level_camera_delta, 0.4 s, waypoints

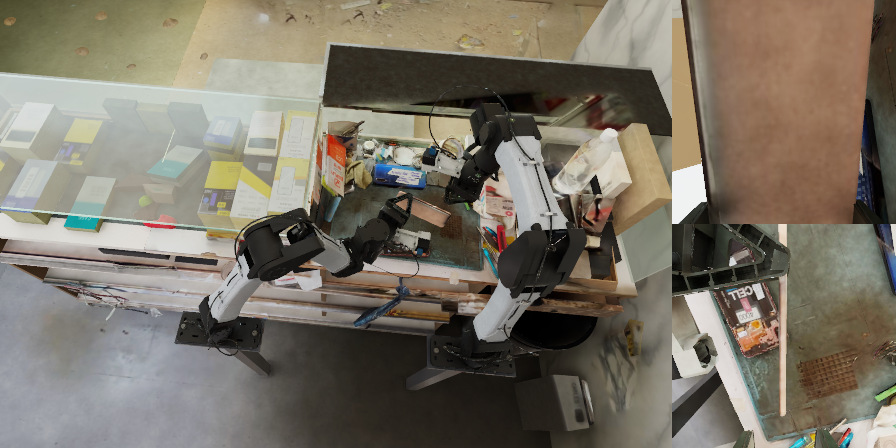R 290 778 485, -24 97 2, 43 8 90, 31. L 199 866 511, 60 8 79, -8 100 -4, 67. Camera 982, 2 89 46, 100 -2 0

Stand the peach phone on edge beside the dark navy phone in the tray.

R500482504507499500501 L505473506504500493460
